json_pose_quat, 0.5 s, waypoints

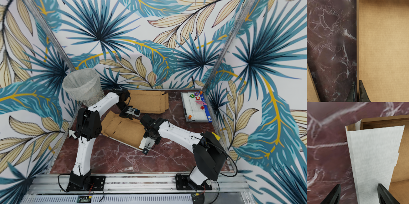R 236 -62 68, 14 14 -98, 43 88 19, 58. L 395 90 54, -21 -36 -91, -93 37 6, 3. Camera -38 -64 798, 62 -1 -78, -1 -100 1
{"right": {"position": [0.236, -0.062, 0.068], "rotation": [0.050, 0.229, 0.969, 0.085], "gripper": 0.058}, "left": {"position": [0.395, 0.090, 0.054], "rotation": [0.192, 0.554, -0.805, 0.093], "gripper": 0.003}}

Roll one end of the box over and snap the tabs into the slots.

{"right": {"position": [0.230, -0.050, 0.047], "rotation": [0.021, 0.196, 0.973, 0.116], "gripper": 0.038}, "left": {"position": [0.396, 0.090, 0.054], "rotation": [0.193, 0.554, -0.804, 0.094], "gripper": 0.000}}
